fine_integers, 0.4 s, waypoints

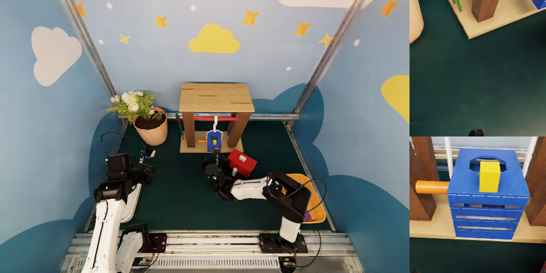R 366 -13 131, 95 5 -29, 5 -100 1, 90. L 256 269 221, 68 -33 -65, -43 -90 0, 0. Camera -105 57 884, 64 -2 -77, 0 -100 2
36580,-1284,13148,-25048,-718,-18516,9008,25613,26936,22056,26264,-5959,12085,0

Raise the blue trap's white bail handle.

34987,-1684,14877,-24629,-240,-18883,9047,25601,26945,22079,26270,-5956,12080,0
